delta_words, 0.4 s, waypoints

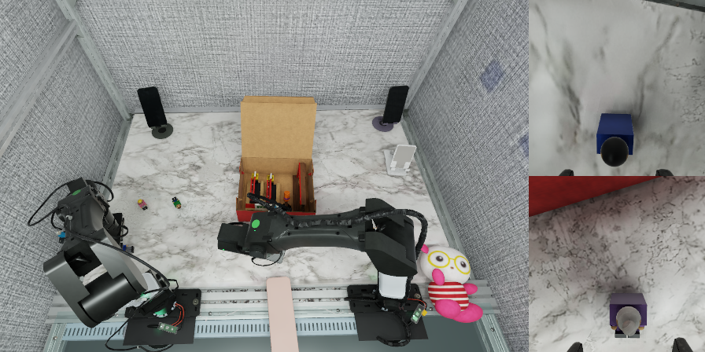R 10 788 279, 9 94 32, 95 1 -30, 48. L -427 790 288, -16 99 -4, -20 1 98, 46. Camera 856, 0 84 55, 100 0 0

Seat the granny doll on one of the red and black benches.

R right 4 down 40 away 6 tipaway 0 open 1 L open 1
